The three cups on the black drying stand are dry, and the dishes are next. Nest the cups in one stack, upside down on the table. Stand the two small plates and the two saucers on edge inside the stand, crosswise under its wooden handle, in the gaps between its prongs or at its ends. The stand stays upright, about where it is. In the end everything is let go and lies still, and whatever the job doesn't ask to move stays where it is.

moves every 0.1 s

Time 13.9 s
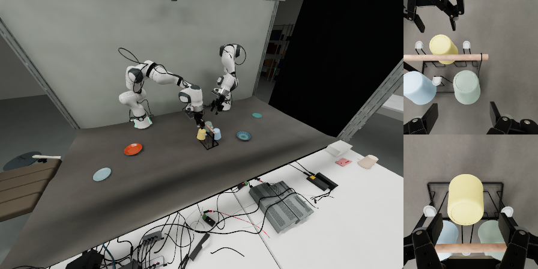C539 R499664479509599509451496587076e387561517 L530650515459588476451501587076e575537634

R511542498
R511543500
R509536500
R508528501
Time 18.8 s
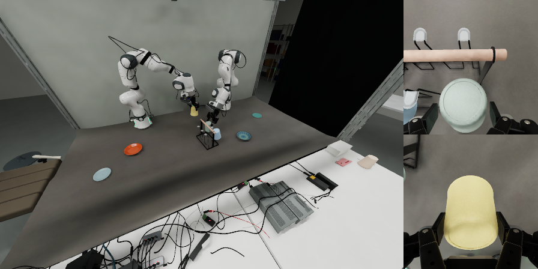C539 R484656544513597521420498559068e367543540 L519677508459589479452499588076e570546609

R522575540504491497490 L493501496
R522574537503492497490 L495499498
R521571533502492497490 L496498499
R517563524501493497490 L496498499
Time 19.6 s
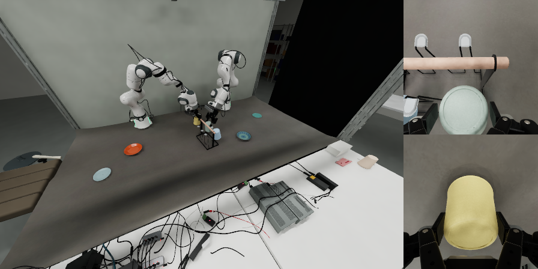C539 R488692559514595527416497553068e388556534 L517677507459588476451501587076e569547608

R511509499498497498490 L502501502
R510504499498497498490 L503502502
R509501500498497498490 L503502502
R508501500498497499490 L503502502
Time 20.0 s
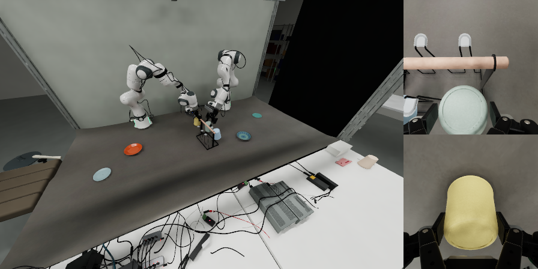C539 R489694558514595527416497554068e390557533 L517677507459588476451501587076e569547608

R508501500498497499490 L503501502
R508501500498497499490 L502500501
R508501500498497499490
R507501500499497499490
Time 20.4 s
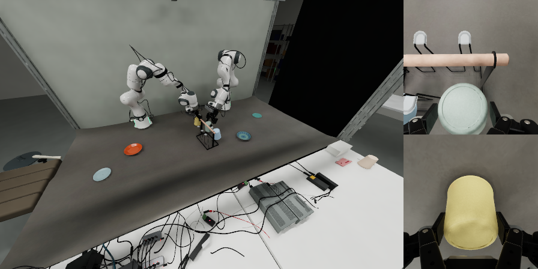C539 R490694558514596526415499553068e390557534 L518677507460588476451501587076e569547608

R504502500
R502502500
hold
hold
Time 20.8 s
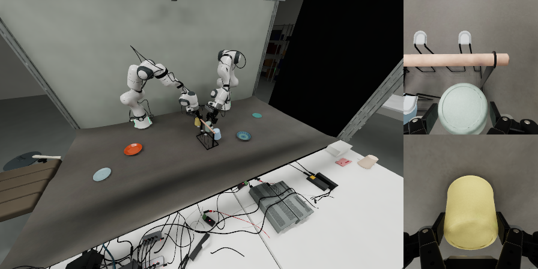C539 R491694558514596526414499551068e391558534 L518677507460588476451501587076e569547608

hold
R499498500
R499498500
R499498500
R498498500
R498499500
R498499500
R498499500
R498498500
R499498500
R499498500
R499498500
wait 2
R499498500500500500514 L500500501501500500460
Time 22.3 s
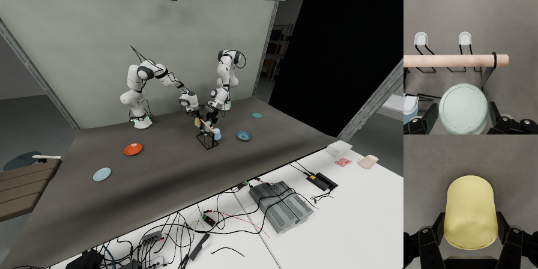C539 R491694558514596526414499551068e391558534 L518677507460588476451501587076e569547608

R499498500500500500510 L500500501501500500460
R499498500500500500510 L500500501501500500460
L500500501501501500460
R498495499 L500500501501501500460
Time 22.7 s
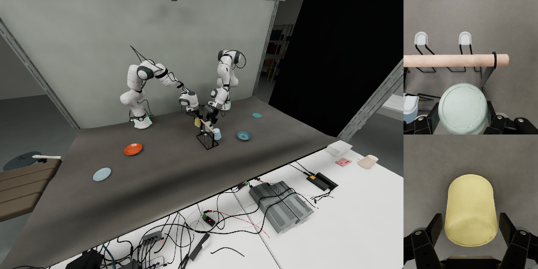C539 R491694558514596526414499551077e391557534 L518677507459588476451501587067e569547608

R498491498 L500500501501500500460
R496479495
R494467492
R490455488 L499495499
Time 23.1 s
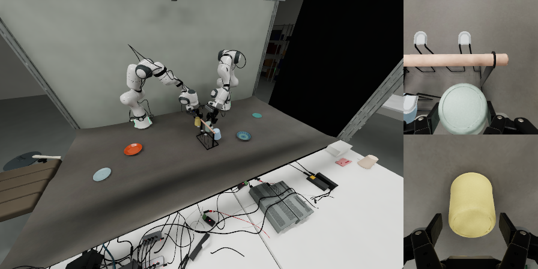C539 R491688557514596526414499550077e388555535 L518677507459588477451500587067e570546609

R486447484500500500500 L499489499
R472455474498497502500 L499471499
R459467465496494504500 L498455498
R444485454494491505500 L498436498
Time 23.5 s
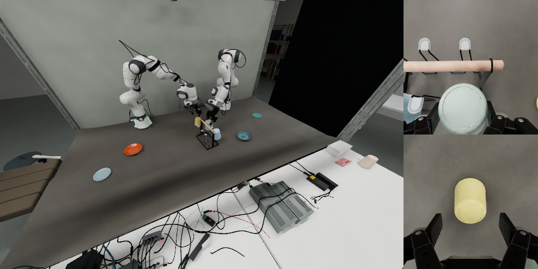C539 R485675549510597523411498546077e378548536 L518670507460589478452500587067e570544613

R435498445492488507500 L497424498
R430506438491487507500 L502424507499502501490
R428508436489486508500 L507429516499504502490
R429507436489485508500 L515444535499510503490
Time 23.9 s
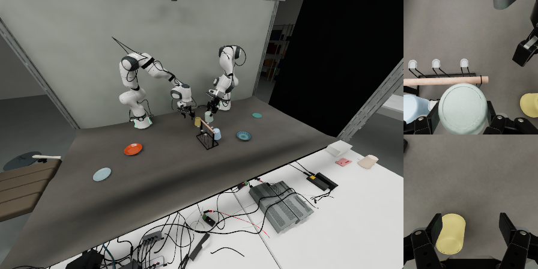C539 R466675531499599515406493534077e368544536 L518648510457588479454499589067e573539627

R430505438490485508500 L523457552500514504490
R431503439491485508500 L518473564499520505490
R431503439491484508500 L508481569498522508490
R431503438491484509500 L486502561496522509490
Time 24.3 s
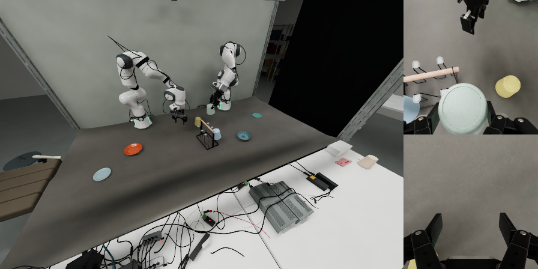C539 R445677511487599505403486520077e361541537 L522639528450586490473496596067e577536642

R432503439492484509500 L470519551496522510490
R433503440493484509500 L457543534496518508490
R434503440493484509500 L451559521497516507490
R434503440493484510500 L452566508497512506490
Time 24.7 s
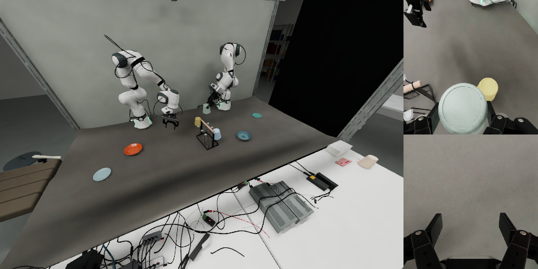C539 R425678492476597494403476506077e356540536 L512648542442581499494497600067e577536644

R434504441494484510500 L455569498497509505490
R435504442495485511500 L466558492497506503490
R436504442495485511500 L474544489497503502490
R436504442496485512500 L482524485497501502490
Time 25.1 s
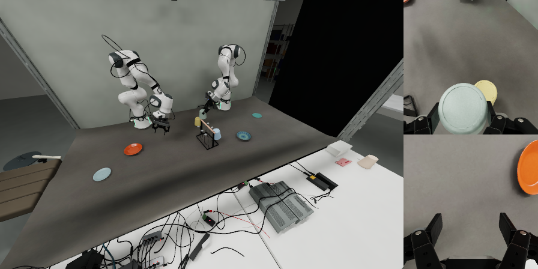C539 R405679472465592484407463494077e353539534 L504664545440580504502497600067e572538632

R437504442496484512500 L487510483497499502490
R438505442497484512500 L490502484497499502490
R439507442497485512500 L492500485497498502490
R441510442498485512500 L492501487497498502490
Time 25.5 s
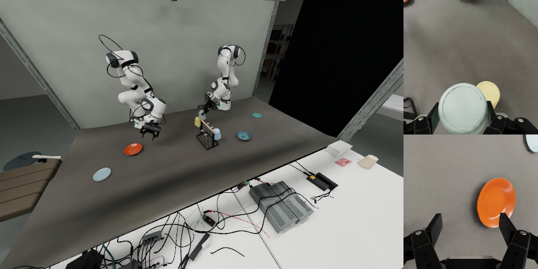C539 R383678453454585473416449483077e351539531 L502665544439579504502497600067e572538629

R443513442499485512500 L493502488497498501490
R445517442500485513500 L494504490
R445519441501486513500 L495504492
R447519438501487514500 L497504495
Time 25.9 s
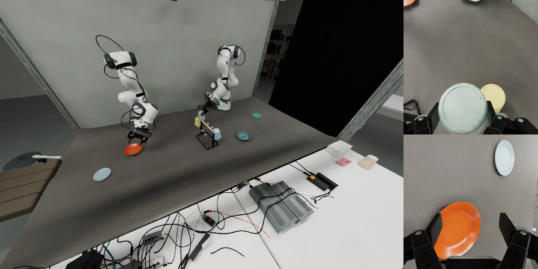C539 R362678436445576464428436475077e350541525 L501665542439579501501500600067e571539628

R448519434501487514500 L499502496
R449520432501487514500 L501501498
R449522432502487514500 L502499499
R453529438502488512500 L502498501
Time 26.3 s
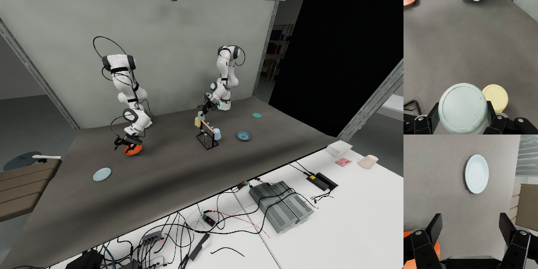C539 R343678418438565457442424469077e351545515 L500666541439579501501500600067e570539627

R457536443502489510500 L502498501
R468544455503492506500 L502498501
R476549465503494503500 L501498502
R488545475502496501500 L501498502
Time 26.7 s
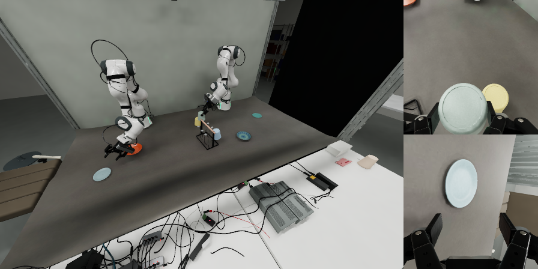C539 R330686406435560453452420464077e353551504 L501666541439579501501500600067e570539627

R496539482 L500498502
R502529489 L501498502
R506521492501498497500 L501498502
R506516495501498497500 L501498502
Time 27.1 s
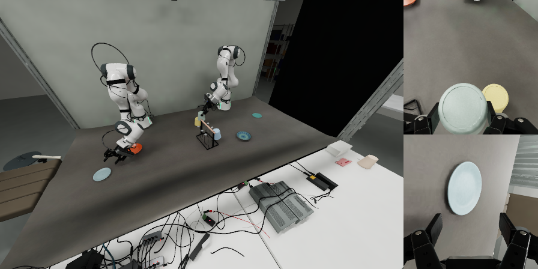C539 R329691403435559453453420463077e354555499 L501666541439579501501500600067e571539627

R506514496500499497500 L501498502
R505514497501499497500 L501498502
R505514498501499497500 L501499502
R504513498 L501500503
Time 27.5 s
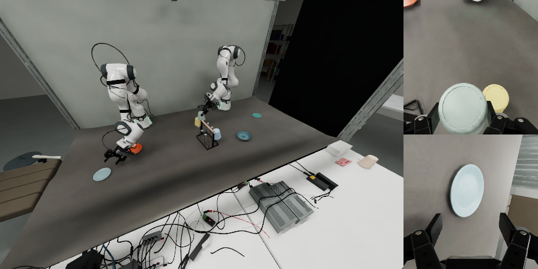C539 R330692403436561453452421463077e355555498 L500666540439579500501500600067e571539627

R502510498 L501500503
R501506498 L501501503
R501502499 L501501503
L501500503
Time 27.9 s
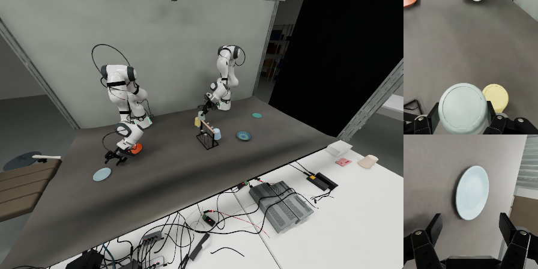C539 R330695402437562453451421462077e355557496 L501666541439579500501500600067e571539627

R501498500 L500500502
R501497501
R501497501
R501498501
R501498501
R501498501
R501498501
R500498501
R500498501
R499498501
R499498502
R499498502
R500498502
R500498502
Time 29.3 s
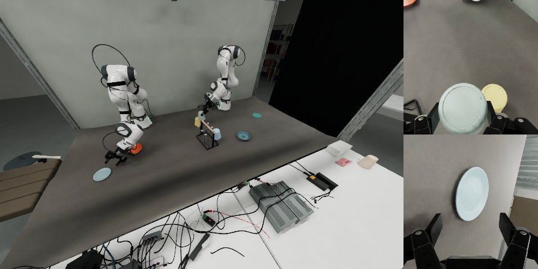C539 R330695402437561453451421462077e355557496 L501666541439579501501500600067e571539628

R499501501500500500460
R499504500500500500460
R498504500500500500460
R498507499500500500461
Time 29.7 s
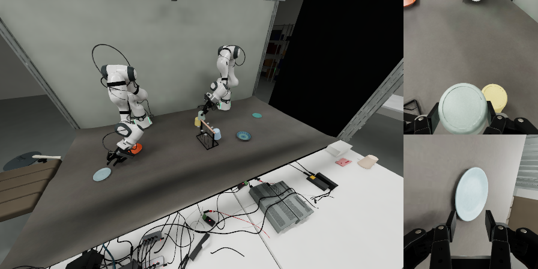C539 R330695402437561453451421463039e355557496 L501666541439579501501500600067e571539628

R498510498500500500477
R498511498500500500485
R498514498
R498517497
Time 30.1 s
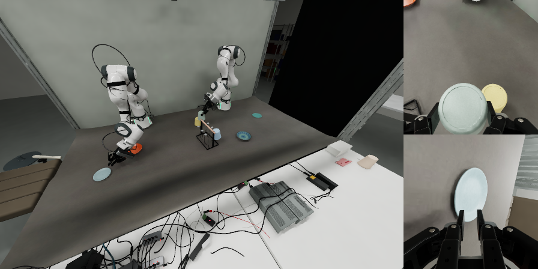C539 R330695401437561452451421463020e355557496 L501666541439579501501500600067e571539628

R498517497
R498518496
R498519494
R498517493
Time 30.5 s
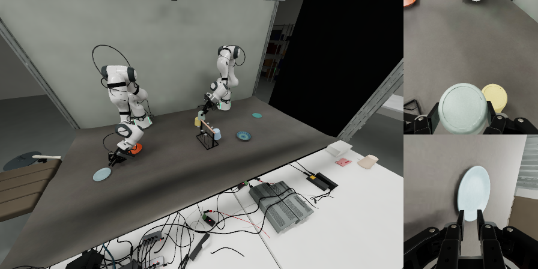C539 R330696402437561452451421463020e356558495 L501666541439579501501500600067e571539628

R498518491
R498519490
R498518491
R498519492
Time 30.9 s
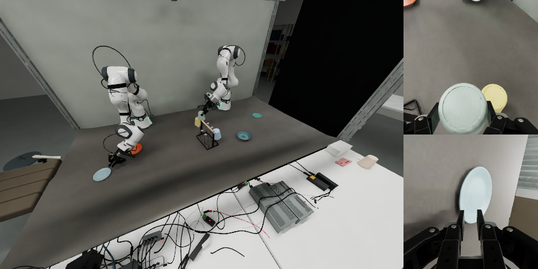C539 R329698401437561452452421463020e356559494 L501666541439579501501500600067e571539628

R499519493
R499519493
R499518493
R499518493
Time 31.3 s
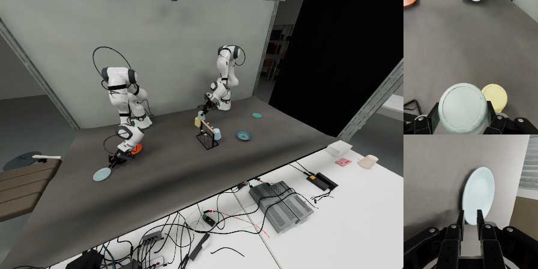C539 R329700401437561452452421463020e357560493 L501666541439579501501500600067e571539628

R499518494
R499518494
R499518494
R500518494
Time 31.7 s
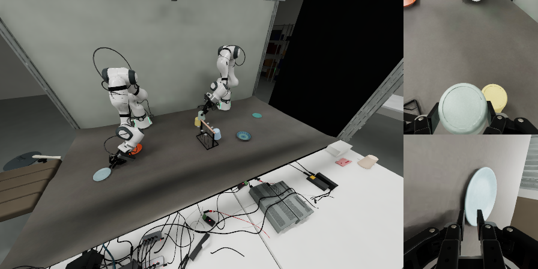C539 R329701401437561452452420463020e357561492 L501666541439579501501500600067e571539628

R500518494
R500518494
R500518494
R500518494
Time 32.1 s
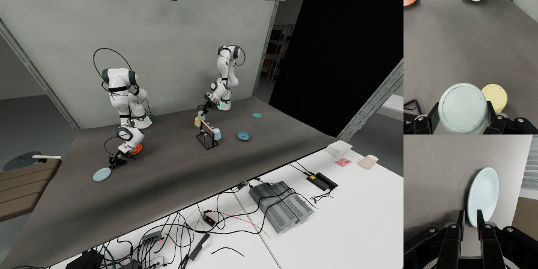C539 R329703401436561452452420463020e358562491 L501666541439579501501500600067e571539628

R500518494
R500519495
R500519495
R500519495
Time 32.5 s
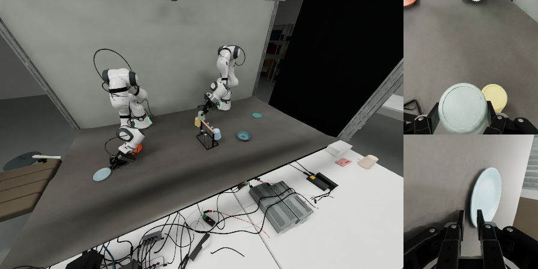C539 R329704401436561452452420464020e358563490 L501666541439579501501500600067e571539628

R500519495
R501517494
R501516495
R500516496
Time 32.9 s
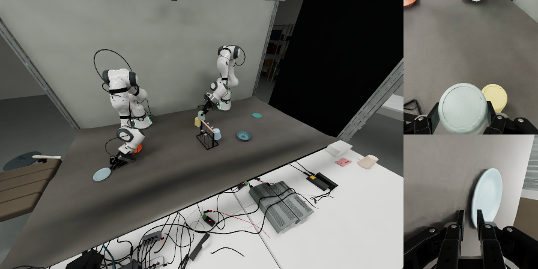C539 R329705401436560452452420464020e358564490 L501666541439579501501500600067e571539628

R500516496
R500516496
R500516496
R500516497
R500500500500500500500
R500500500
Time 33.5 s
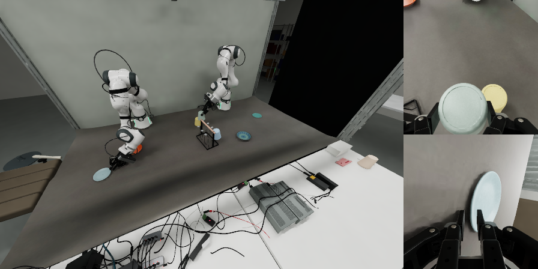C539 R329705399436560451452420464020e358564490 L501666541439579501501500600067e571539628

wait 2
R498500499
R496500498
R493500495
R491500493
R490500492
R489501491
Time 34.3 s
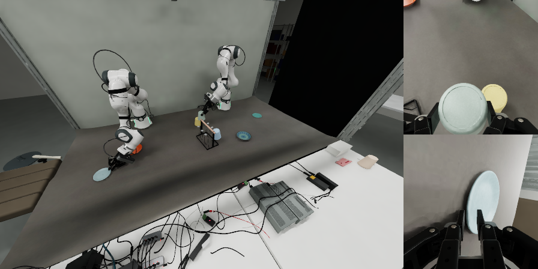C539 R327704398436560451452420464020e358564489 L501666541439579501501500600067e571539628

R490501491
R490501491
R492501493
R494501494
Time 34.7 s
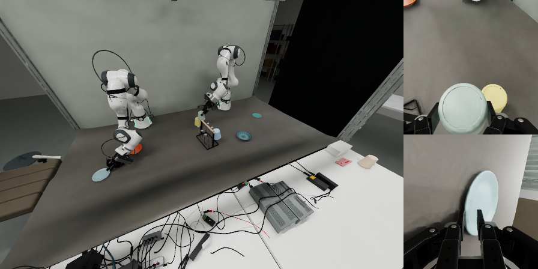C539 R325704397436560451451420465020e357565488 L501666541439579501501500600067e571539628

R496501496
R497501497
R498501497
R498500497
R498500497
R498500498
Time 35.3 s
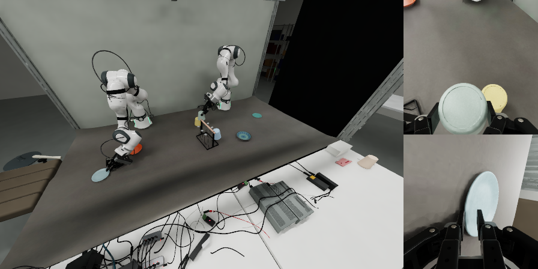C539 R325705396437560451452420464020e356565488 L501666541439579501501500600067e571539628

hold
hold
hold
hold
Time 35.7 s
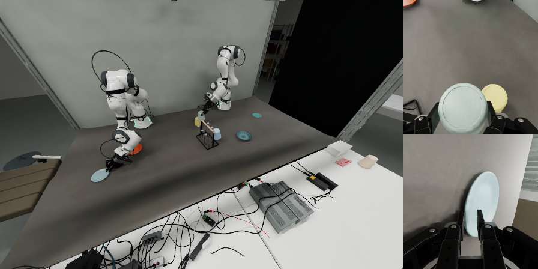C539 R324705396437560452452420464020e356565488 L501666541439579501501500600067e571539627

hold
R501500500500500500480 L499501502502500501490
R501500500500500500480 L498502504503500502490
R500500500500500500482 L494505511508500505490
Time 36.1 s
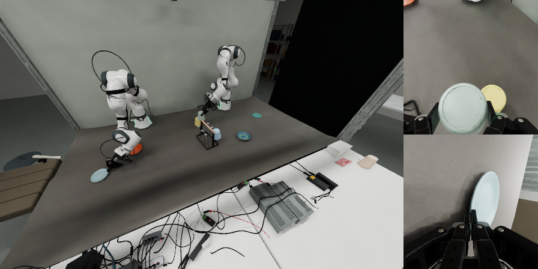C539 R324705396437560452452420464004e356565488 L500666542438579502501498600067e571539627

L491507515511500508490
L488510519515500511490
R500499500 L485512521517499514490
R500500500 L485513519515498513490
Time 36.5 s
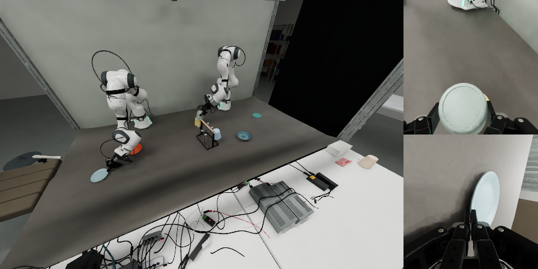C539 R324705396437560452452420464004e356565488 L497669550432572515503482598067e570540623

L485514517512498511490
R500495500 L487513513505498507490
R500491500 L488511511500499504490
R501479501 L489508509492499499490
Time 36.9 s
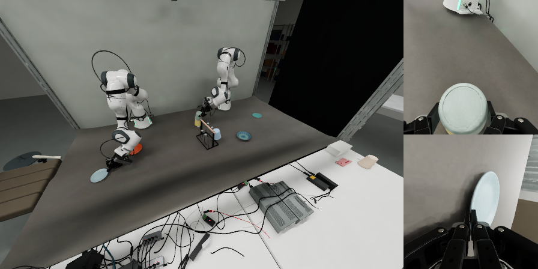C539 R324704395437560451452420463004e356565488 L494674554428567520503474597067e569542618

R501466502 L490507510487499496490
R507452507504499499496 L492507511483499492490
R513441515509499499496 L495507515481500490490
R527438529518496497496 L500505515482500491490
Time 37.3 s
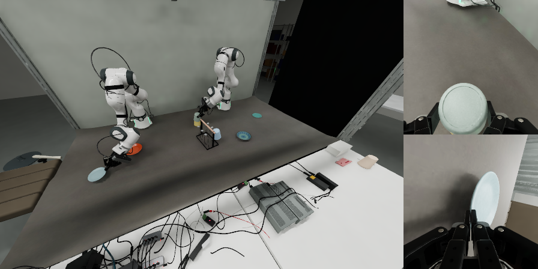C539 R326695393437562453454422458004e354560493 L489678555433574511502487599067e566542620

R539438542525494496496 L504504513483500492490
R552440552532491495496 L508503511487499494490
R557443557536490495496 L509504509490499496490
R558447560538488495496 L510503507493500497490
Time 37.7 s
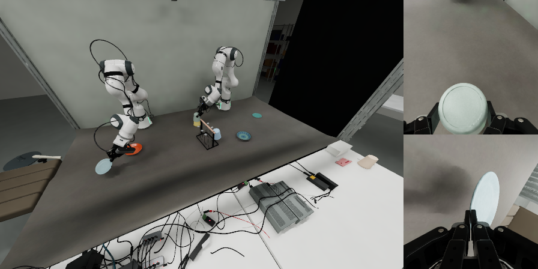C539 R341679401444577469456441432004e351549506 L488679556437578503501497600067e565541623

R559452561539487495496 L510502507495500498490
R559461560539485492496 L511502506496500498490
R560468556539484490496 L511502506496499498490
R561477553538483487496 L511502506496499498490
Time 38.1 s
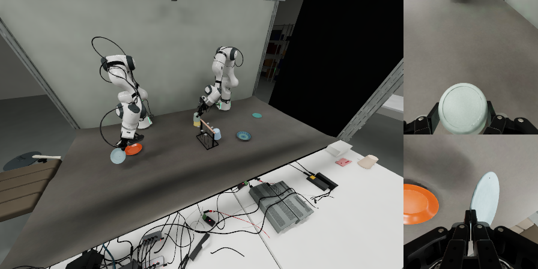C539 R360667417454589494467476409004e350545515 L488679556437578503502498600067e565541623

R563484551538482485496 L511502506496499498490
R565489550538481482496 L510501506497500498490
R567492550538481481496 L510501505498500498490
R569497548537481478496 L507501504
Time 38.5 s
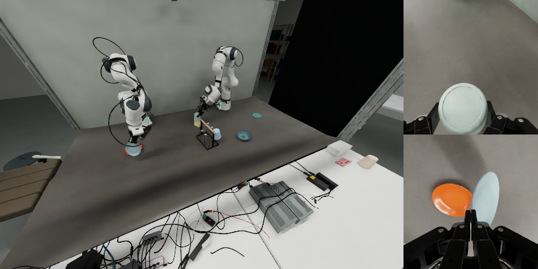C539 R379663431469593519486515402004e352545514 L490679557438579500501501600067e565540625

R571501546536481476496 L504501503
R572505546534482472496 L501501502
R572506546533482470496
R572506547532483468496
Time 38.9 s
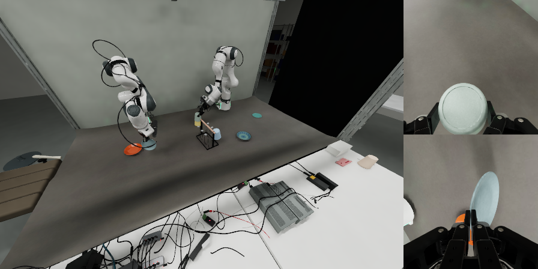C539 R399664443487589543514545412004e355549507 L491679558439579500501501600067e566540626

R573504547531483466496
R574504548529484464496
R574505548527485463496
R574507548524487460496
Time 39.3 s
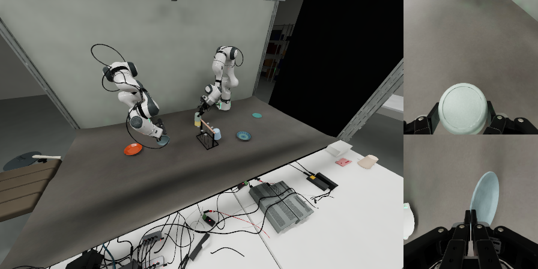C539 R419668456507576564546555430004e357556498 L491679558439579499501501600067e566540626

R574507548523488459496
R573507548521490458496
R573507547520491457496
R572507546518493462496
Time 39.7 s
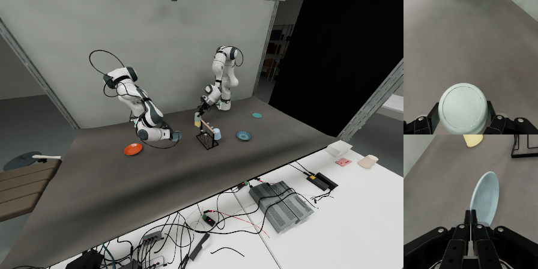C539 R439673469526556579574541447004e359564490 L491679558439579500501501600067e566540626

R571508544516495467496 L498501500
R566505540512497477496 L498501500
R560503536509499485496 L498501500
R547497527506500491496 L498501500
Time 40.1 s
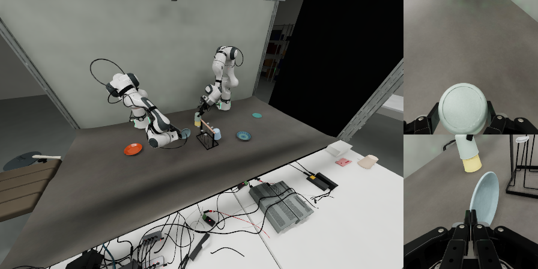C539 R455678480533542585584529453004e362573483 L491679558438579500501501600067e566540626

R536494521504500495496 L498501500
R524490514503501497496 L498501500
R516489510503501498496
R512488508504501498496
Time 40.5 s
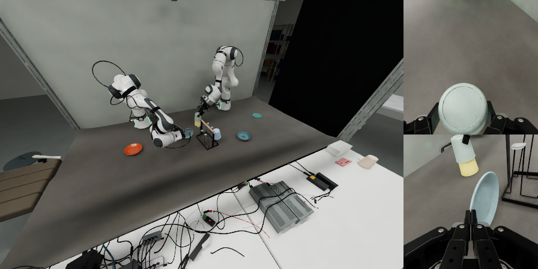C539 R460679482533542585585527454004e365575483 L491679558438579500501501600067e566540626

R510489508504501498496
R510489509504501498496
R509489509504501498496
R507491509504501499496
